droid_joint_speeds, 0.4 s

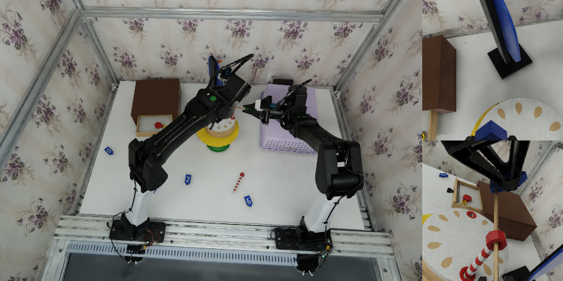R joints 8 109 71 14 -70 -48, 424 -81 225, 18 97 -13, 89 -10 45, 11. L joints -44 118 124 -61 -39 -24, 432 34 269, 75 15 -64, -1 -97 -24, 21. Camera -140 16 950, 50 3 -86, 5 -100 -1

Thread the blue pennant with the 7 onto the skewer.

[0.00, 0.00, 0.00, 0.00, 0.00, 0.00, 1.00, -0.01, 0.00, 0.01, -0.01, 0.00, -0.01, 0.84]
